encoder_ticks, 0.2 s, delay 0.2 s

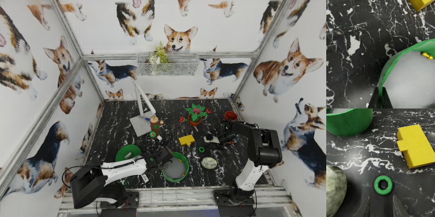R joints -7 104 59 -56 -43 -105, 275 -218 53, -6 70 -71, 100 9 0, 31. L joints -59 78 40 -29 -15 -39, 185 77 59, 41 -20 -89, -31 -95 7, 6. Camera -129 70 893, 66 -1 -75, -2 -100 -1
1970,3235,2723,1416,1556,852,31,1373,2934,2504,1724,1883,1603,6

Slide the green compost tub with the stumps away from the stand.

1970,3235,2723,1416,1556,852,32,1365,2936,2493,1758,1894,1602,0
